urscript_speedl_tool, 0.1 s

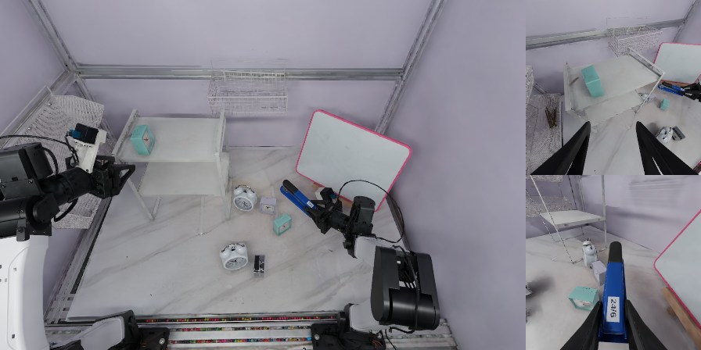R 171 746 486, -68 30 67, 70 -3 72, 29. L -330 469 418, 36 42 83, 92 0 -40, 60. Camera 879, 1 77 64, 100 -1 0

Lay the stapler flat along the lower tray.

speedl(in_tool([0.193, -0.040, 0.118, 0.57, 0.05, -0.22]), a=5) # right
rq_move(255) # right
speedl(in_tool([0.000, 0.000, 0.000, 0.00, 0.00, 0.00]), a=5) # left
rq_move(87) # left
